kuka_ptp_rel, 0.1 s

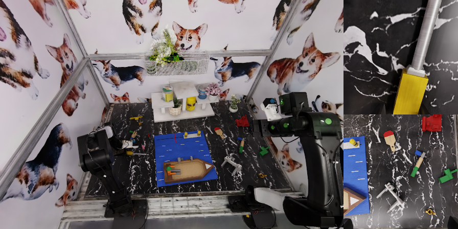R joints -4 66 99 -92 -2 -2, 212 -311 345, 52 0 -85, 0 -100 0, 90. L joints 18 107 63 -47 14 101, 304 362 15, 4 -23 -97, -99 -13 -1, 33. Camera -145 74 863, 66 -1 -75, -3 -100 -2

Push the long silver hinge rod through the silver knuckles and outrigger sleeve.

R: GRIP(90.0)
L: PTP_REL {A1 -0.09, A2 0.34, A3 0.38, A4 -0.21, A5 -0.10, A6 0.85}
L: GRIP(32.3)
